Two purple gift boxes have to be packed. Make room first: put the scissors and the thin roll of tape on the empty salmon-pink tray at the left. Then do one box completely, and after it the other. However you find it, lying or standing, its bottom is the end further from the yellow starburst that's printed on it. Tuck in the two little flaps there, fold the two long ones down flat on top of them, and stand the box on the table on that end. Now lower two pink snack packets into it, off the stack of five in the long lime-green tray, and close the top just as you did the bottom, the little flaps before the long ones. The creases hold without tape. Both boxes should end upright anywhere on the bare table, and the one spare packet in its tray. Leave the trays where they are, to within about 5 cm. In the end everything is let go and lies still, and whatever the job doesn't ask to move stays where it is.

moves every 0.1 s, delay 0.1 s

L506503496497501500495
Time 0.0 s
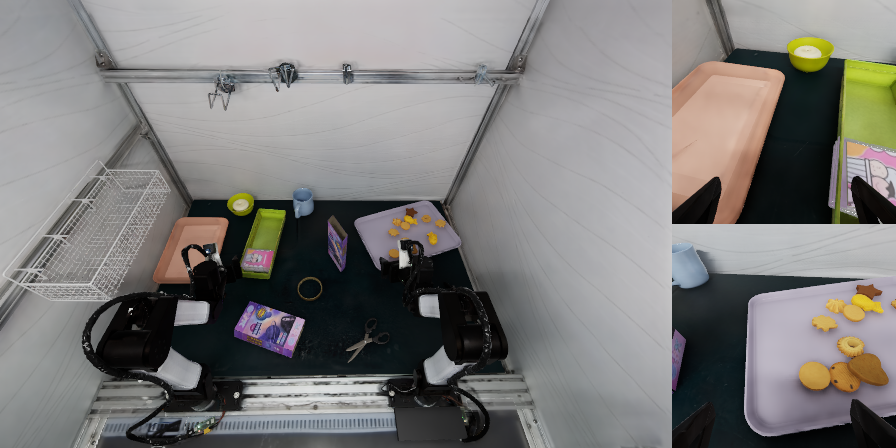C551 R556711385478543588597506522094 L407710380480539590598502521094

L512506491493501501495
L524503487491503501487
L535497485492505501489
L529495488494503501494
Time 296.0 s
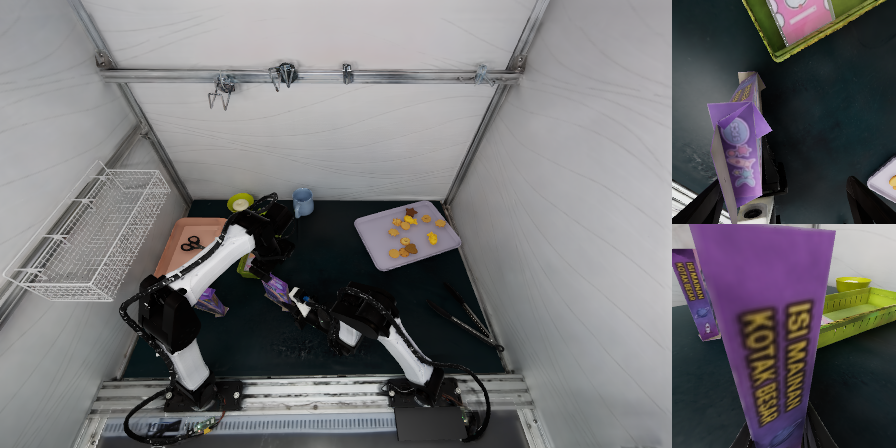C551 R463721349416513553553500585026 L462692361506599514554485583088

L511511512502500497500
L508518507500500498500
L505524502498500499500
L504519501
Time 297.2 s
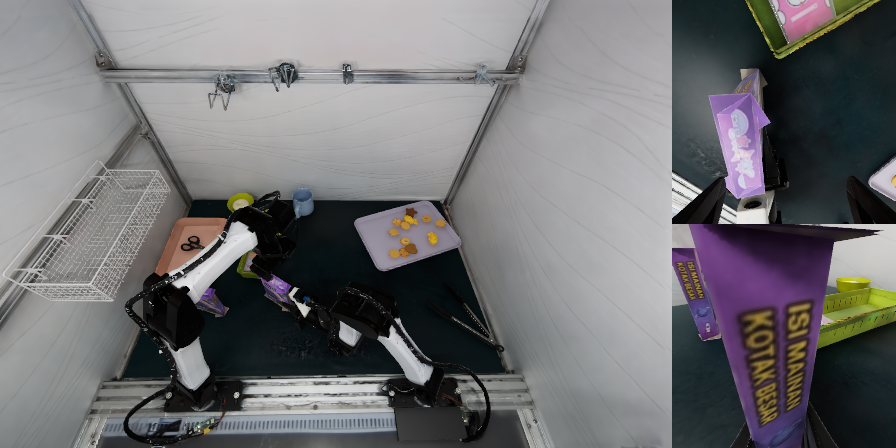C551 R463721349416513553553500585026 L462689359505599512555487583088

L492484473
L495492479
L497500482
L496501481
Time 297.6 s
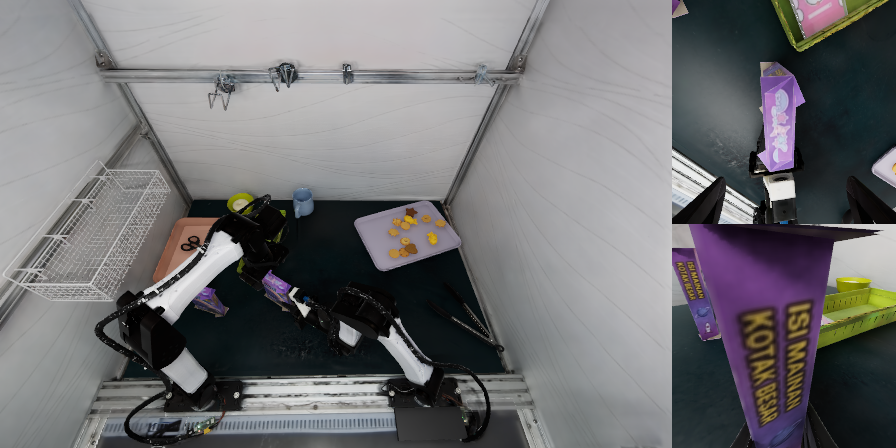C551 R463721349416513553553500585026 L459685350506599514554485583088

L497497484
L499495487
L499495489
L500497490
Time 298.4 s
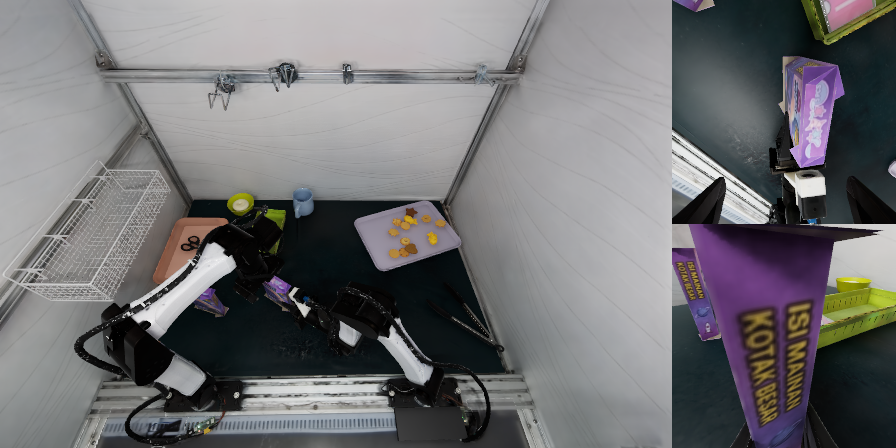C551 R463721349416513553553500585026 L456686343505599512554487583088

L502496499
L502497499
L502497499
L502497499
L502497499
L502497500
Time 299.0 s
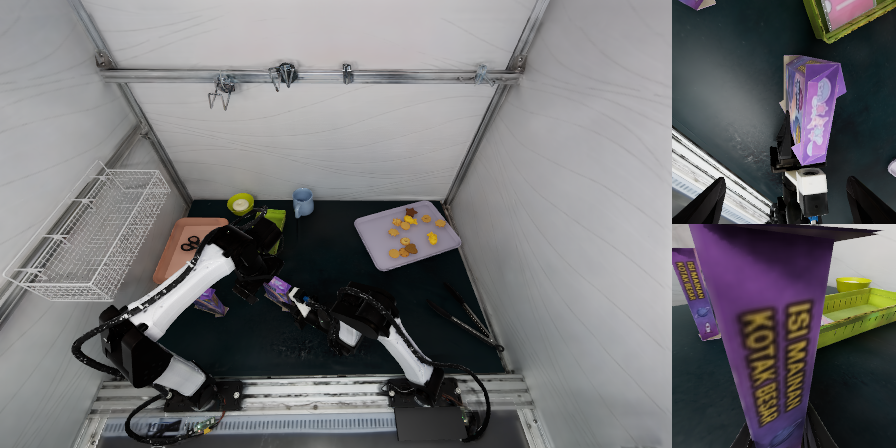C551 R463721349416513553553500585026 L456685342506599512554487583088

L501498500
L501498500
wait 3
R500500500500500500530 L499495498503500498500
R500500500500500500530 L498491496505500496500
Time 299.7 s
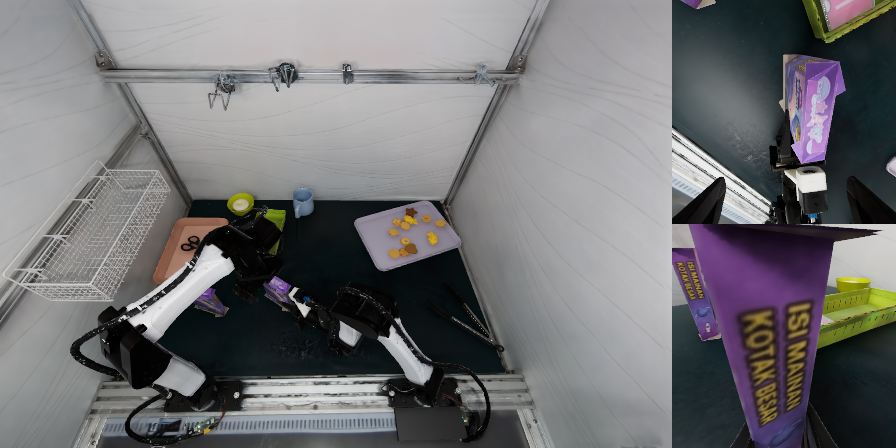C551 R463722349416515552553500585031 L456685342506599513554486583088

R499494501501500502518 L493485489509500494500
R497478503504500507500 L489482484510500493500
R501479500502500504505 L487480481511500493500
R505480497501500501505 L487480480511500493500
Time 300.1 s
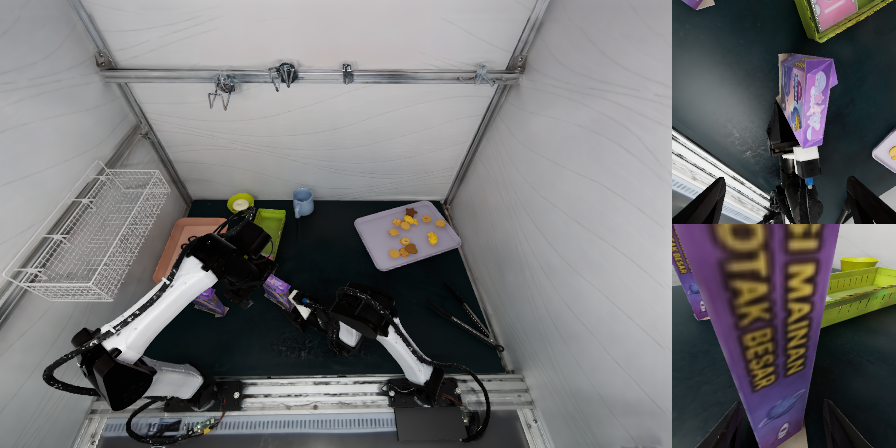C551 R464727348417521552553500585056 L454679338513597522553474581088

R514477490497500495508 L490486485509500494500
R521472487494500491505 L492491489507500496500
R524466485493500489505 L497498497503500499500
R524467485492500488500 L500503501
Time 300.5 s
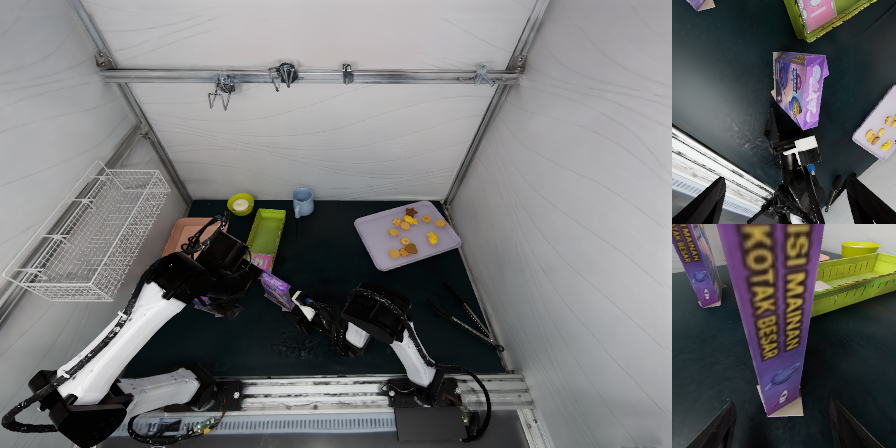C551 R470724345419532550553500585065 L450672331520592533550462577088

R522473486492500488500 L501506504
R521481487493500489500 L501506504
R518487489494500491500 L501506504
R512489493497500495500 L501506504
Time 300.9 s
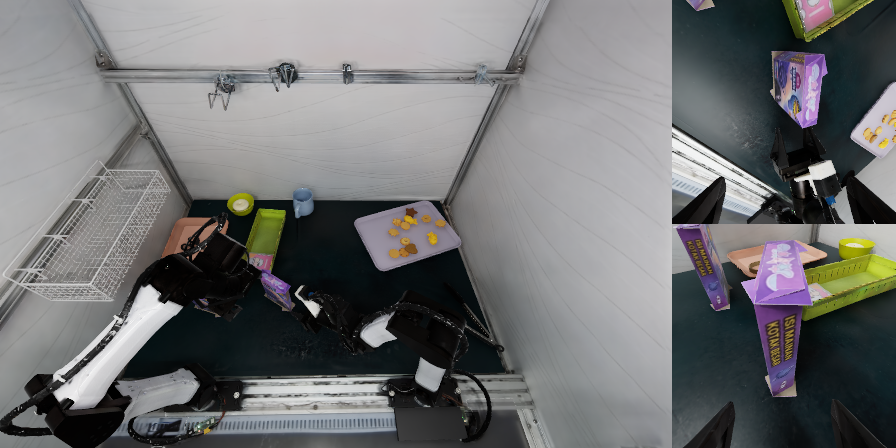C551 R476713341423542548553500585066 L450671331521592533550461577088

R506486496 L501506504
R501481499501500502500 L501505504
R498477501503500504500 L500502503
R496473503504500506500 L500500502
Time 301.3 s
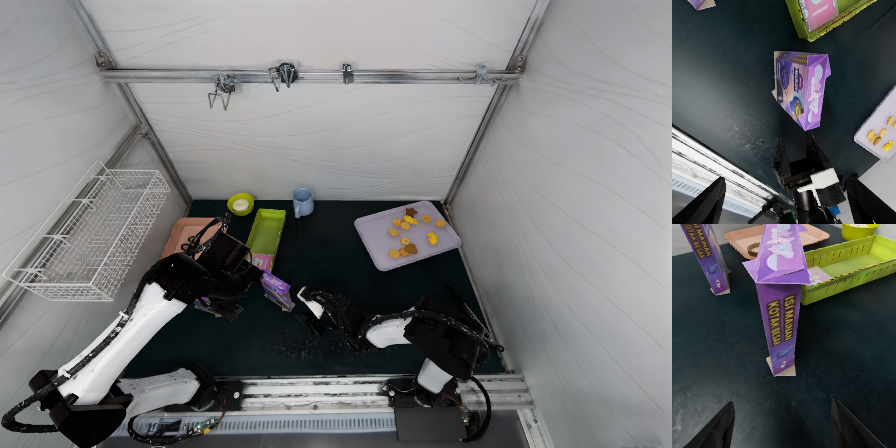C551 R479713339426549546553500585066 L450673332520593532551463578088

R495471503505500507500
R494469504505500508500
R493468504506500509500
R494469505505500508500
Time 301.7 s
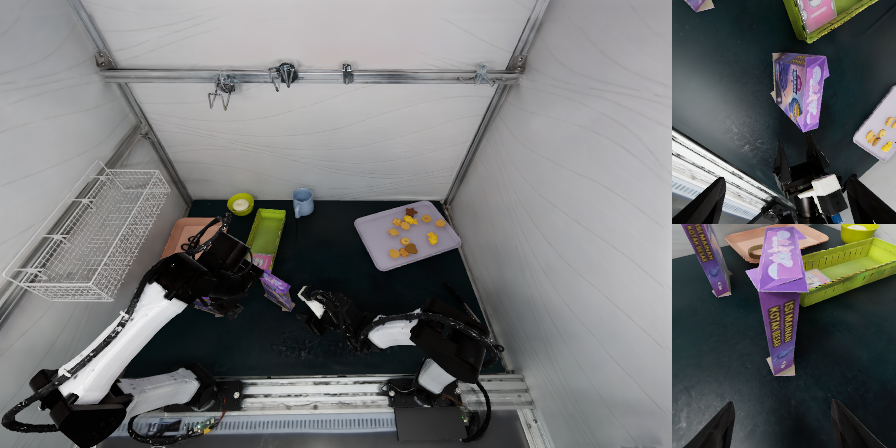C551 R480711338426549546553500585066 L450673332519593533551462577088

R494472505505500508500
R494474504505500507500
R493475504505500507500
R493475504505500507500
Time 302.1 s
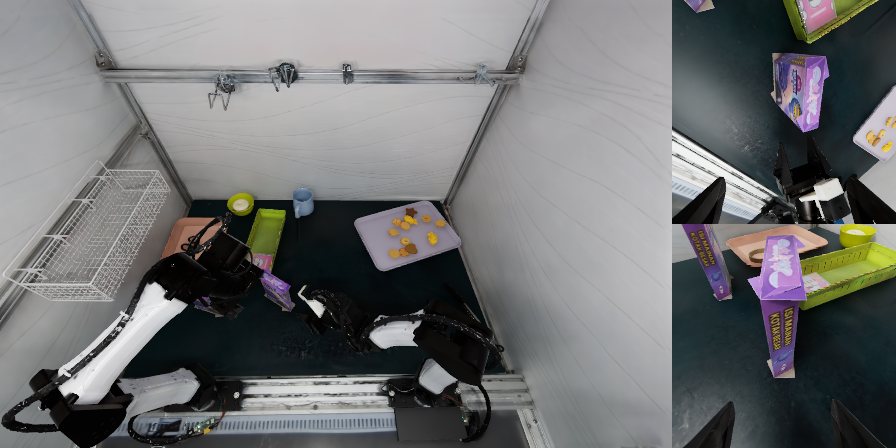C551 R480710338425548546553500585066 L450673332519593533551462577088

R493475505505500507500
R493475505505500508500
R493477505504500507500
R493481504504500506500
R494486503503500504500
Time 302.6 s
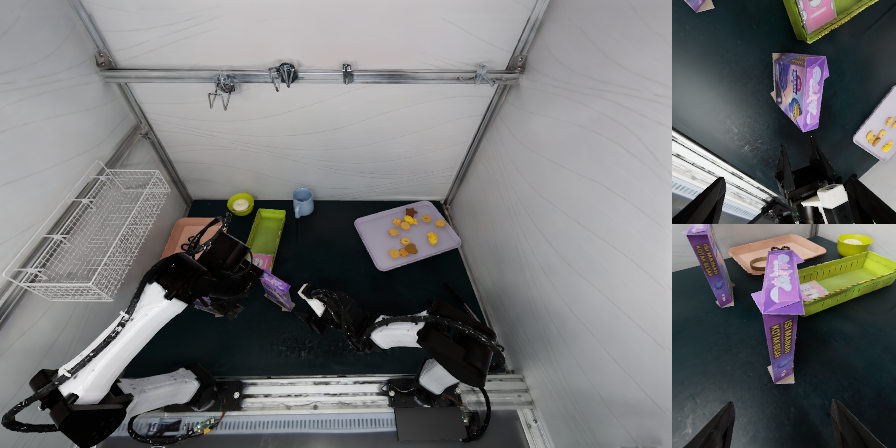C551 R479707339424545547553500585066 L450673332519593533551462577088

R496491502502500503500
R499496502
hold
hold
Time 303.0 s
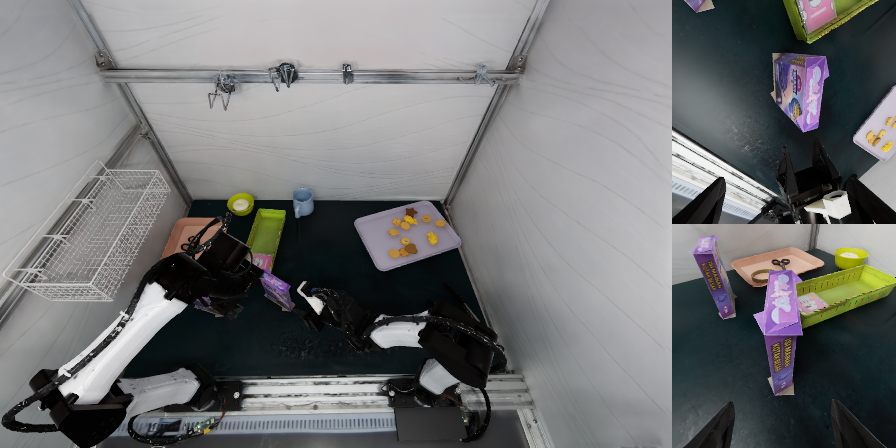C551 R478704340423541548553500585066 L450673332519593533551462577088

hold
hold
hold
hold
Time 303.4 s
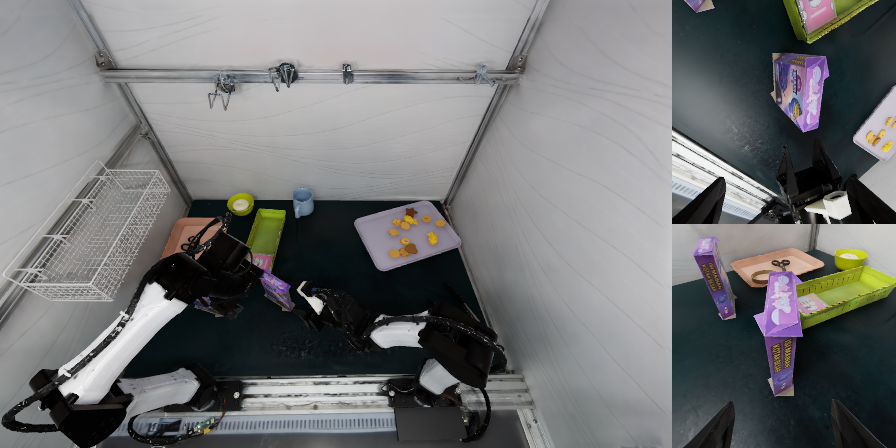C551 R478704340423541548553500585066 L450673332519593533551462577088

hold
hold
hold
hold
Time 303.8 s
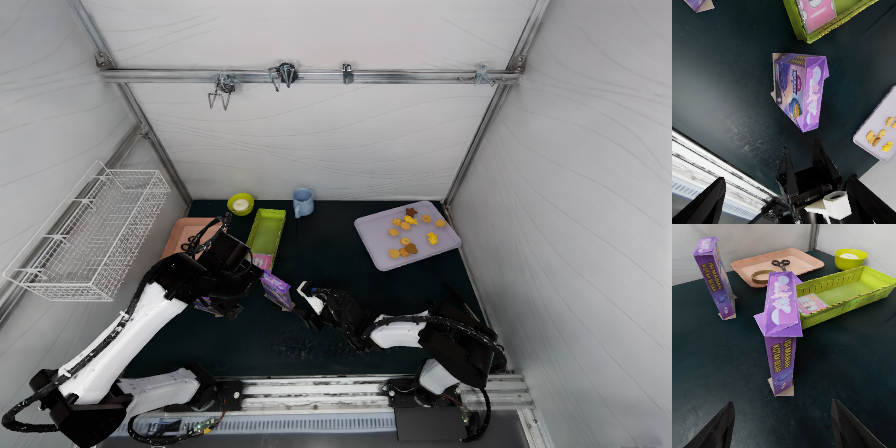C551 R478704340422541548553500585066 L450673332519593533551462577088

hold
hold
hold
hold
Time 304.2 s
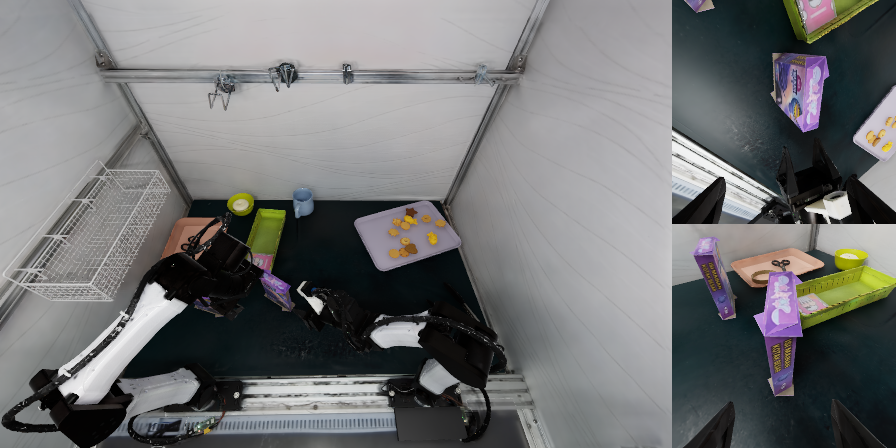C551 R478704340422541548553500585066 L450673332519593533551462577088

done
